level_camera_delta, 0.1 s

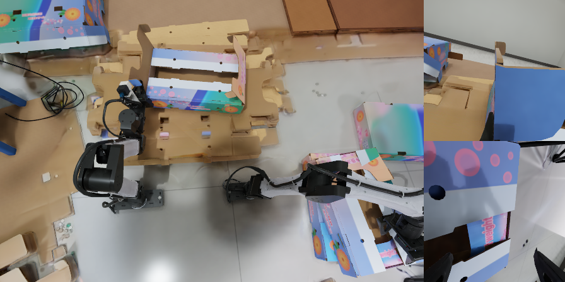R 589 785 -37, 13 84 -53, 16 -55 -82, 91. L -254 783 537, 2 -13 99, 96 -26 -5, 3. Camera 1017, 3 93 36, 100 -3 0

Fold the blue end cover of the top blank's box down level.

R501510494498502502501 L498498500500499500497
